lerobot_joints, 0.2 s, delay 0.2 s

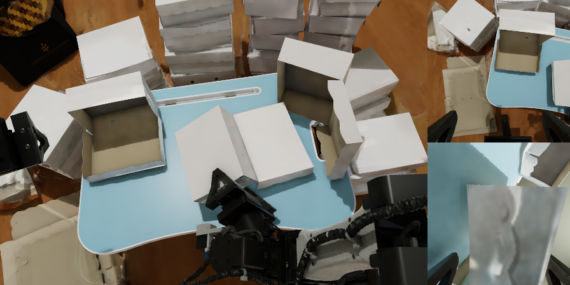R joints 72 90 17 33 60 -80, 221 -17 62, 94 10 -32, 24 47 85, 94. L joints 13 77 97 -83 6 11, 276 279 296, 45 -1 -89, 2 -100 2, 94. Camera 2 -6 697, 45 0 -89, -24 -96 -13
{"right_j1.pos": 72.3, "right_j2.pos": 89.9, "right_j3.pos": 17.2, "right_j4.pos": 32.5, "right_j5.pos": 60.1, "right_j6.pos": -79.9, "right_grip.pos": 100, "left_j1.pos": 13.4, "left_j2.pos": 77.5, "left_j3.pos": 97.1, "left_j4.pos": -83.5, "left_j5.pos": 6.4, "left_j6.pos": 10.7, "left_grip.pos": 100}

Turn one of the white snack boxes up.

{"right_j1.pos": 70.7, "right_j2.pos": 90.6, "right_j3.pos": 17.7, "right_j4.pos": 34.8, "right_j5.pos": 59.0, "right_j6.pos": -82.0, "right_grip.pos": 100, "left_j1.pos": 13.4, "left_j2.pos": 77.5, "left_j3.pos": 97.1, "left_j4.pos": -83.5, "left_j5.pos": 6.4, "left_j6.pos": 10.7, "left_grip.pos": 100}
